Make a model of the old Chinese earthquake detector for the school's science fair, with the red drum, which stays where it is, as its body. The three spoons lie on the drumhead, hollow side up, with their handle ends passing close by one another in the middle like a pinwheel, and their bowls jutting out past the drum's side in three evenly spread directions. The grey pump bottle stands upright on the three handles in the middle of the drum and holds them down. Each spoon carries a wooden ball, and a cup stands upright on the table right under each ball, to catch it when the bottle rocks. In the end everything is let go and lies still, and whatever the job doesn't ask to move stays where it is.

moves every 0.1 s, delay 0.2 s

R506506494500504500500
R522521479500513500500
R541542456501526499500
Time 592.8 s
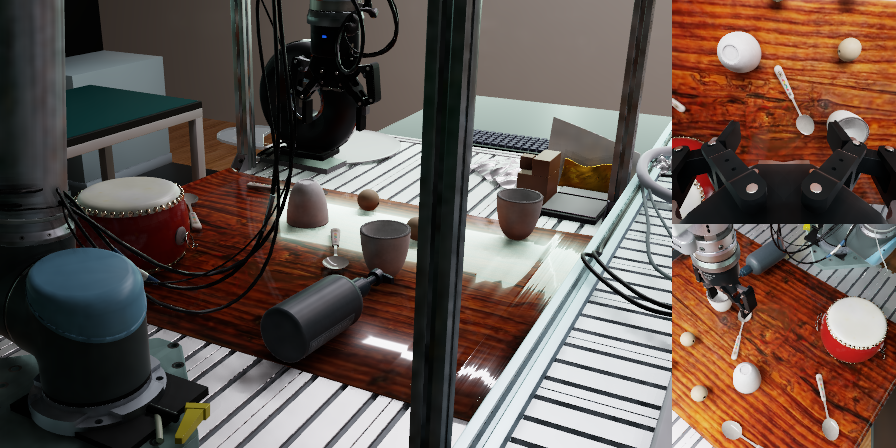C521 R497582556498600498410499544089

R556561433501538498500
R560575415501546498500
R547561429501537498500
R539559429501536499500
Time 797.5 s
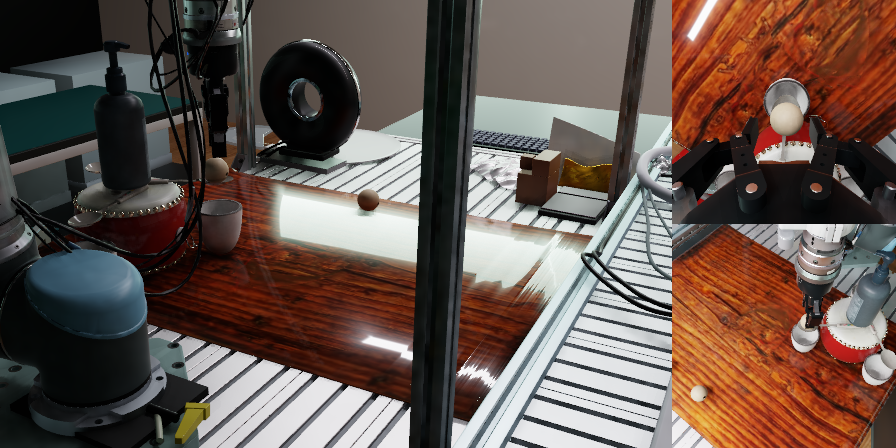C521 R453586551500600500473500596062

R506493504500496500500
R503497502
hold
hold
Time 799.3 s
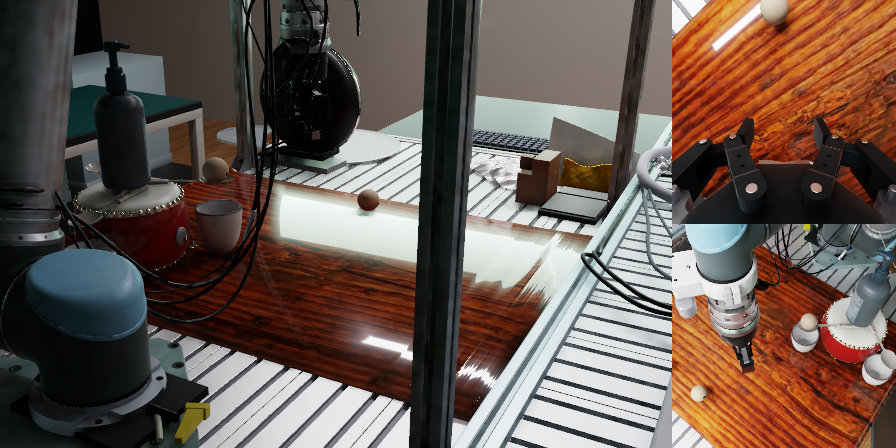C521 R488598581500600499456500590065

R567553539500493500500
R548539527500495500500
R530525516500497500500
R516513509
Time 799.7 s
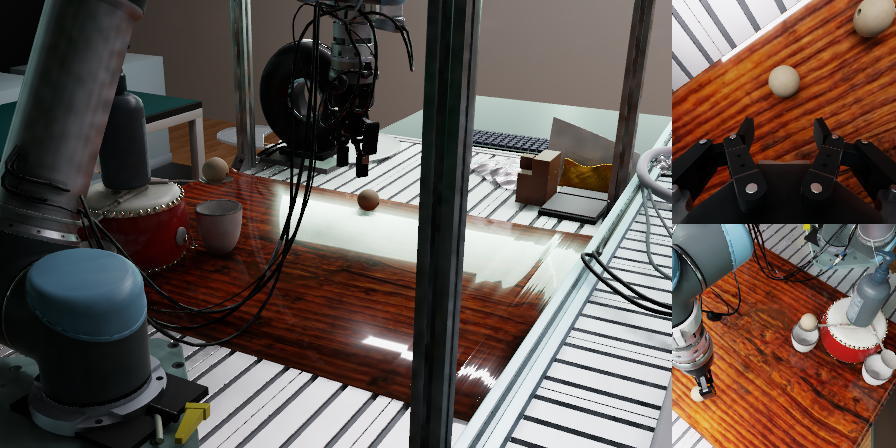C521 R509613593500600500449500586065

R508506505
R504503503
R502501501
hold
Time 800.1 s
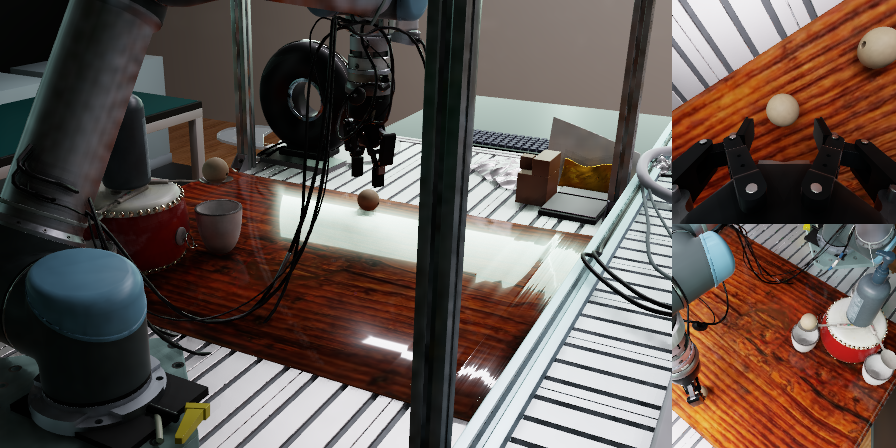C521 R513616595499600500448500586065

hold
hold
R498499499
R498499499
R498499499
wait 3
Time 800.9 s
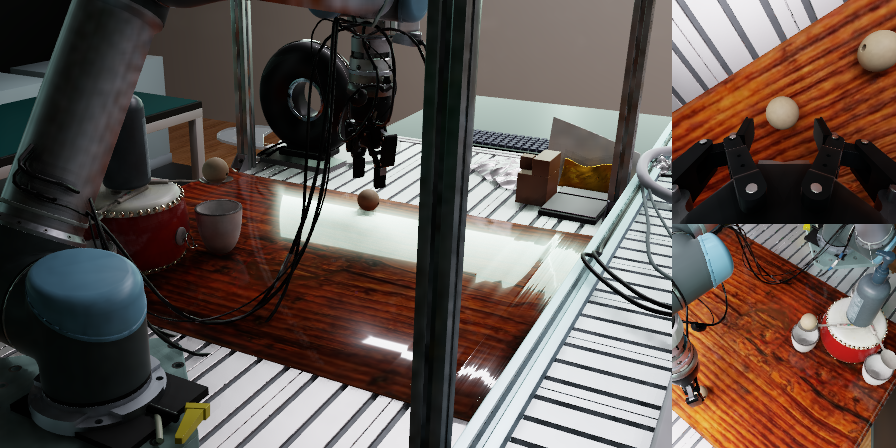C521 R513617595499600500448500586065

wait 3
R501504500
R501508500
R502511500
R502511500
R502512500
R501513500
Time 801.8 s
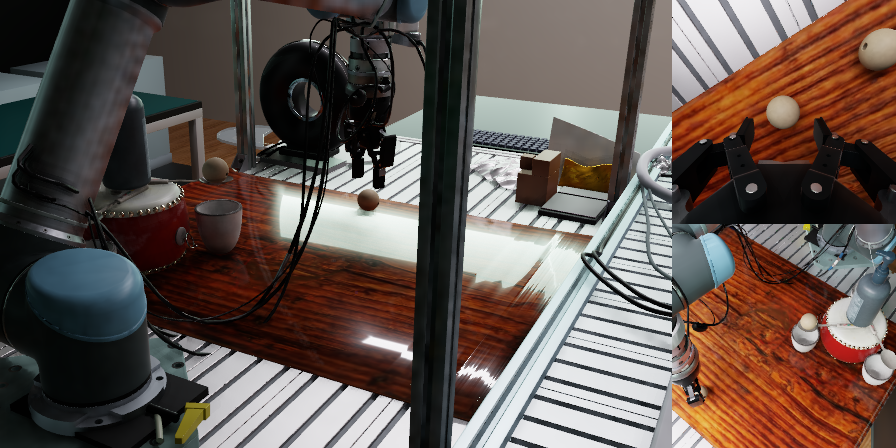C521 R513617595500600500448500586065

R501513500
R501513500
R501512500
R501510499
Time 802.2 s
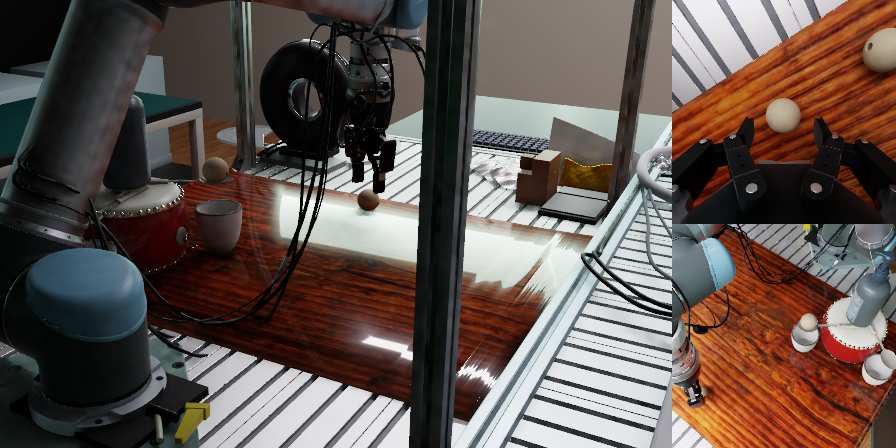C521 R513620596500600500448500586065

R501509499
R501509499
R501508499
R501508499
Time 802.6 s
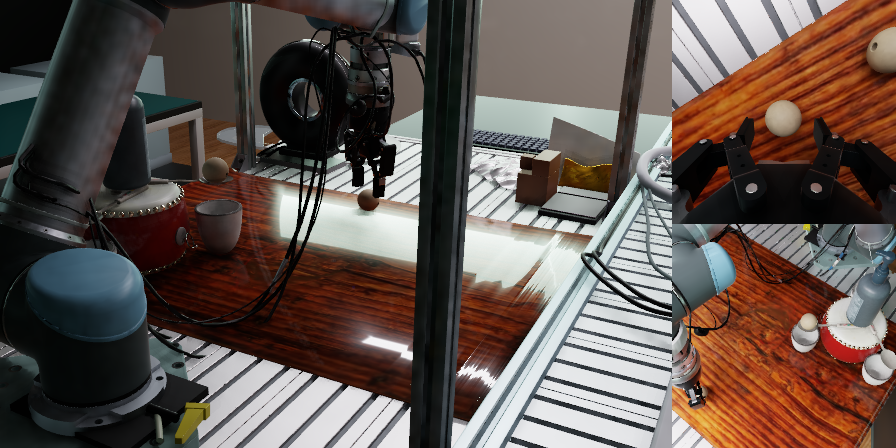C521 R513621596500600500448500586065

R501508500
R501508500
R501507500
R501507499
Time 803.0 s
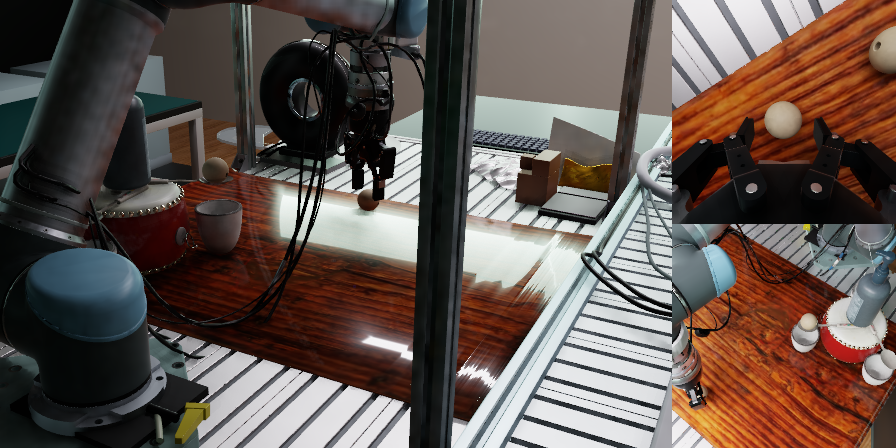C521 R513623596500600500448500586065

R501507499
R501507499
R501507499
R501507499
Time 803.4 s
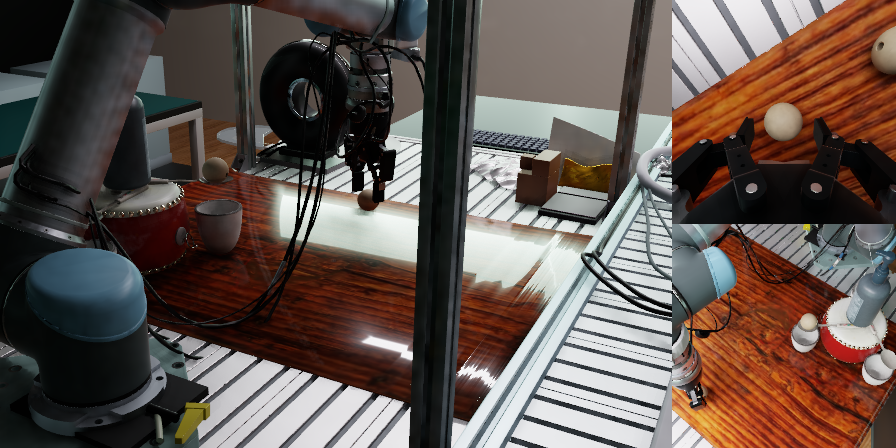C521 R513624596500600500448500586065

R501507500
R501507500
R501505500
R501504499
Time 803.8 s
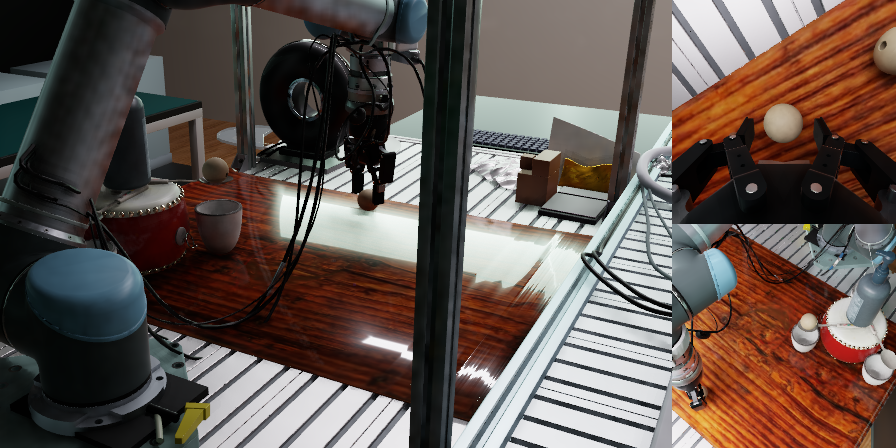C521 R513625596500600500448500586065

R501503499500500500460
R501503499500500500460
R501502499500500500460
R501502500
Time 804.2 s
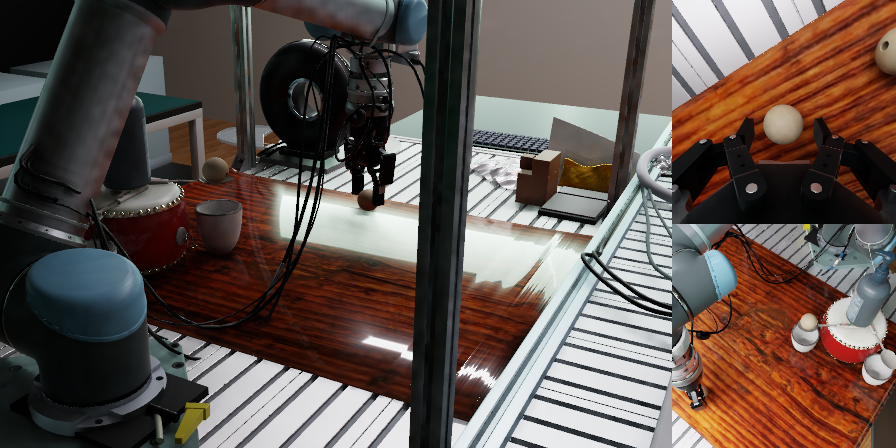C521 R513625596500600500448500586065

R501501500500500500460
R501501500500500500460
R500501500500500500460
R500496500500500500460
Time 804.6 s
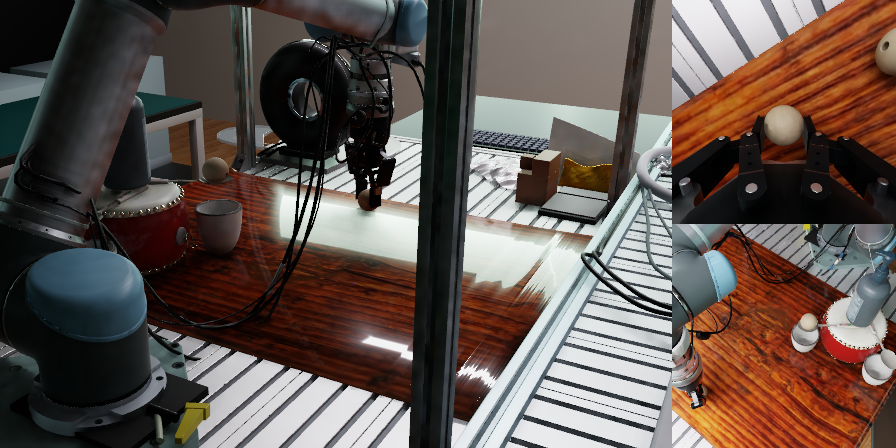C521 R513626595500600500448500586042

R500492500
R500481499500494500490
R500471499500487500490
R500465500500479500490
R500463501500473500490
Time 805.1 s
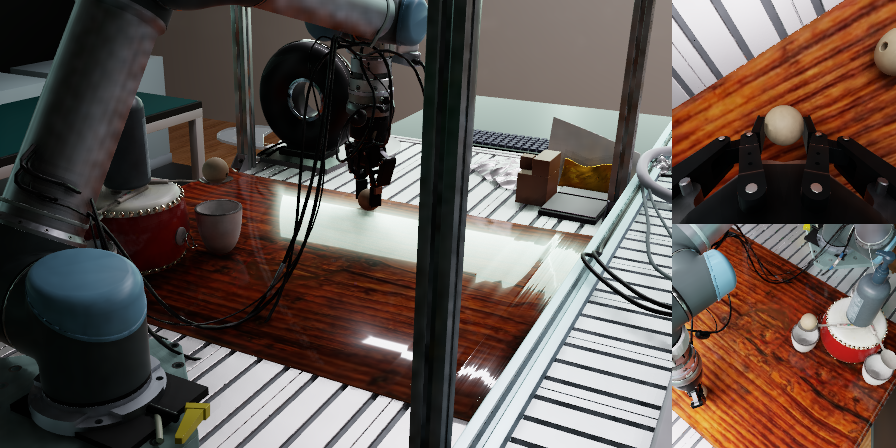C521 R513624595499600500446500584042

R500471501500478500490
R500479501500484500490
R500486501500491499490
R500491501501495499490
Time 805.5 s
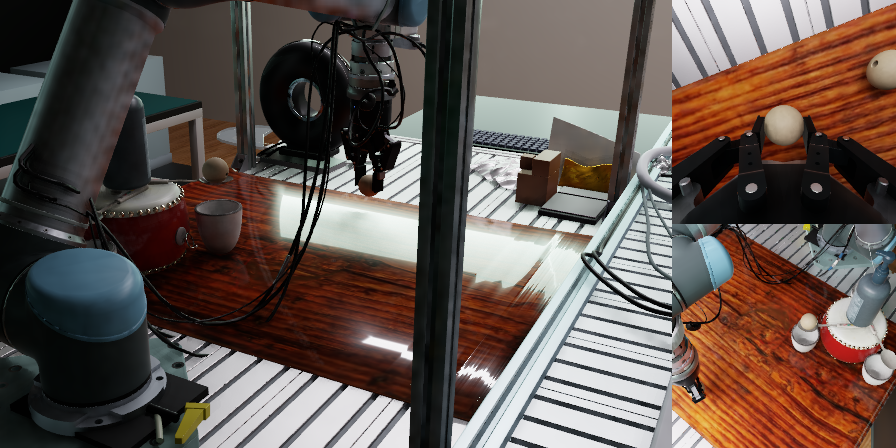C521 R513617595499600499431500572042

R500493501
R499494501
R499496501
R499498500
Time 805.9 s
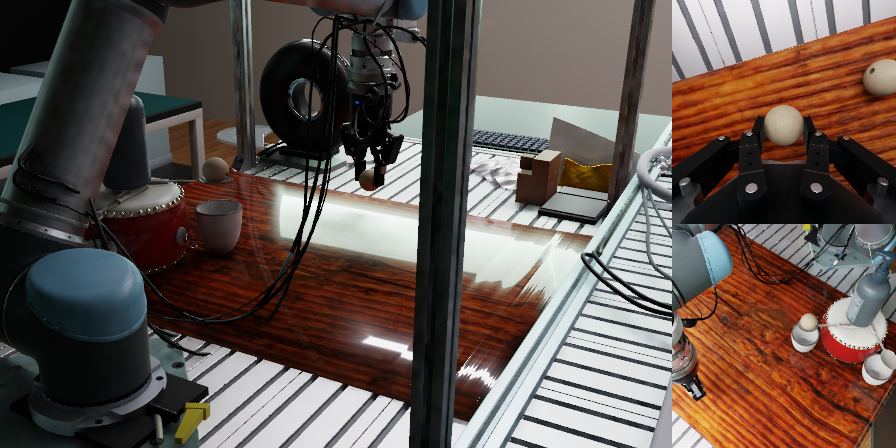C521 R513615595500600500428500569042

hold
hold
hold
hold
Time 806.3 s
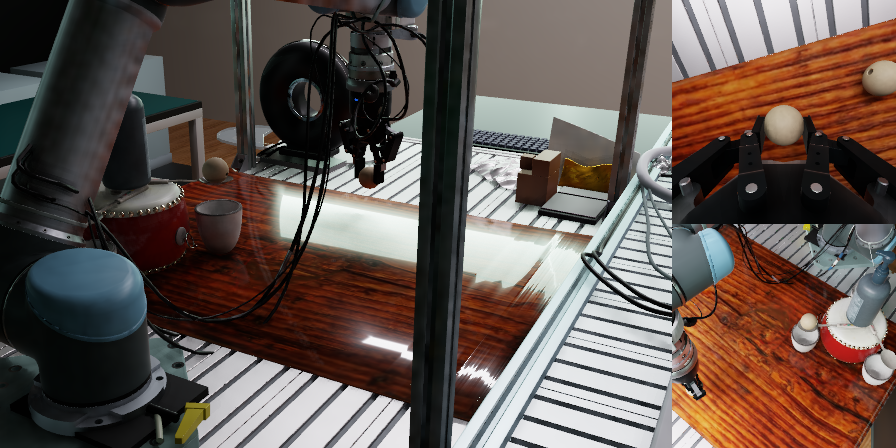C521 R513615595500600500428500569042

hold
R485497502499497500490
R445487504499486500490
R388472503499470500490
R395474502500472501490
R348463492500458501490
R381471490500467501490
R339463473500454500490
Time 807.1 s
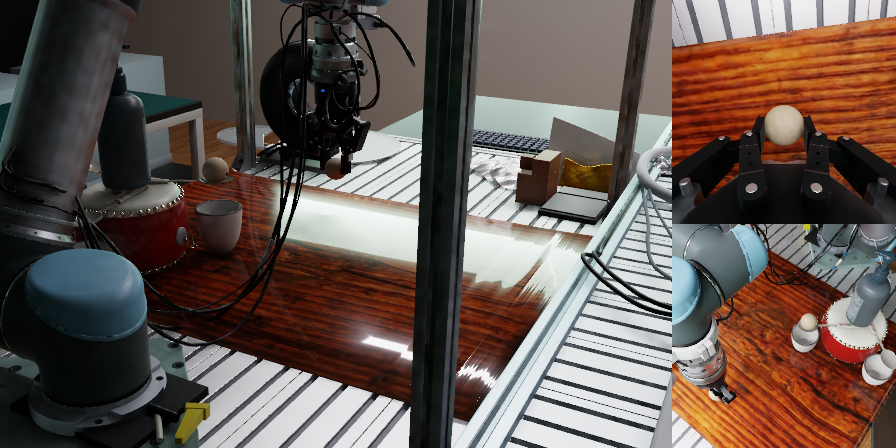C521 R494610597500600500417500556042

R374472475500463500490
R339466452500451500490
R377475459500462500490
R354471436500453500490
